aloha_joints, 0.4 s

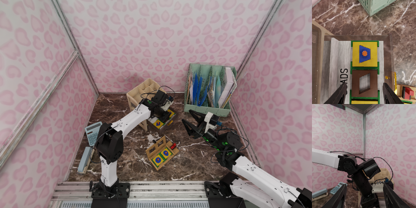R joints 35 50 27 42 -17 6, 236 -88 370, 58 74 33, 79 -62 0, 63. L joints -36 110 98 -46 4 6, 387 8 169, 37 -35 -86, -69 -73 0, 58. Camera -117 55 887, 64 1 -77, 0 -100 -1
[-0.629, 1.927, 1.703, -0.811, 0.061, 0.106, 0.61, 0.608, 0.870, 0.478, 0.741, -0.290, 0.102, 0.66]

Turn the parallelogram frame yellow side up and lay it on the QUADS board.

[-0.624, 1.927, 1.647, -0.756, 0.062, 0.110, 0.61, 0.608, 0.870, 0.478, 0.741, -0.290, 0.102, 0.67]
